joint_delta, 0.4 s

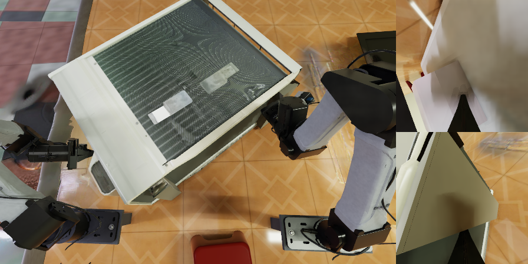R joints 14 132 32 64 13 56, 400 -248 258, 81 -3 -58, -44 -68 -59, 0. L joints 48 159 77 -59 45 -1, 227 387 190, 15 -88 -45, 90 -7 43, 0. Camera 54 0 887, 36 2 -93, 3 -100 -1

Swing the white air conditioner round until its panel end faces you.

R470497510481446462500 L493463447547524481500
